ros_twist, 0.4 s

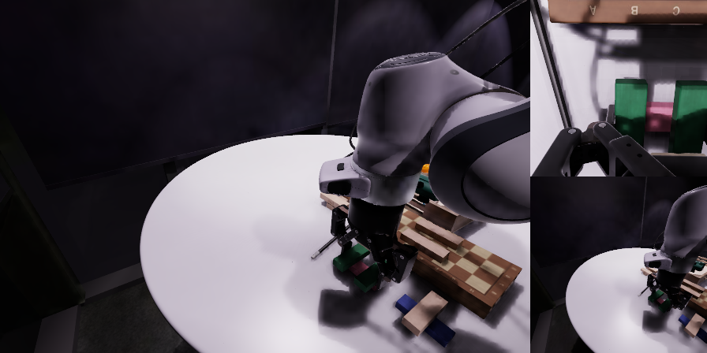R 464 272 9, 0 0 -100, -100 -10 0, 74. Camera 257 557 387, 78 -38 -49, -46 -89 -4

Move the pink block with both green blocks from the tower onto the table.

twist: {linear: {x: 0.002, y: 0.003, z: 0.002}, angular: {x: 0.00, y: -0.01, z: 0.00}}
gripper: {position: 0.088}
